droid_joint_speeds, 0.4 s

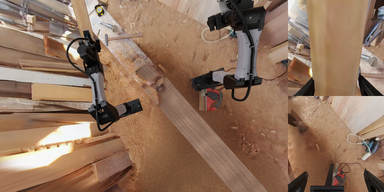R joints -13 77 98 -85 -5 -12, 270 -355 313, 47 -1 -88, 1 -100 2, 92. L joints 1 87 63 2 -2 22, 478 325 253, 93 6 -37, -9 -93 -36, 68. Camera 3 5 1088, 5 14 -99, -34 -93 -15

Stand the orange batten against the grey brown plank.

[0.00, 0.00, 0.00, 0.00, 0.00, 0.00, 0.00, 0.12, 0.28, 0.02, 0.27, -0.16, -0.11, 0.70]
